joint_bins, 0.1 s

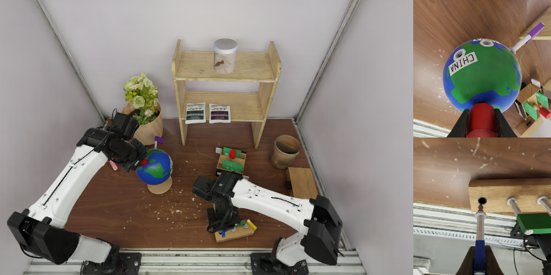R joints 60 85 69 -78 -10 50, 89 -96 123, -20 0 -98, 15 -99 -3, 9. L joints -18 83 88 -73 4 -67, 301 198 234, 33 -18 -93, 68 -64 37, 29. Camera -125 -42 883, 64 0 -77, 0 -100 0

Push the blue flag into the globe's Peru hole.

128 128 128 128 128 128 0 128 128 128 128 128 128 37
